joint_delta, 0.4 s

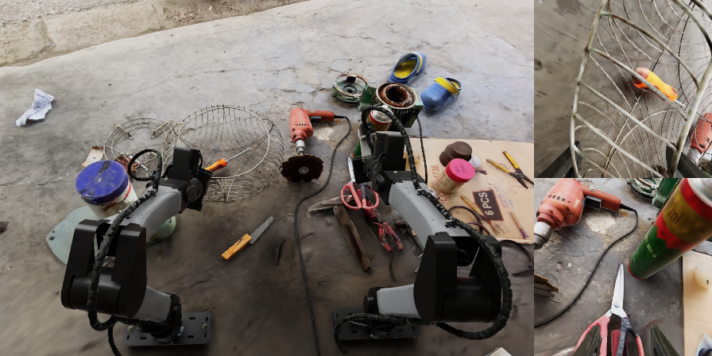R joints -2 78 48 -12 3 -14, 390 -268 160, 75 -7 -65, 10 -97 22, 42. L joints -10 83 45 -16 -2 -80, 357 193 90, 59 -7 -81, 76 -31 58, 70. Camera -147 36 861, 57 -3 -82, -3 -100 2

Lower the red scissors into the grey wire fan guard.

R503599495496525514500 L500500500500500500459
